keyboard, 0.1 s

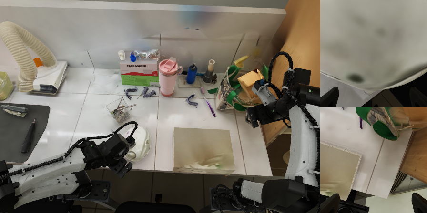R 367 625 355, -3 94 33, 96 -6 28, 94. L -164 849 254, 23 95 19, 73 -4 -68, 94. Camera 884, 0 85 53, 100 0 0

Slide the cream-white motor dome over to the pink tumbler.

R> a1 f9 s4 k1 q4 L> d8 w12
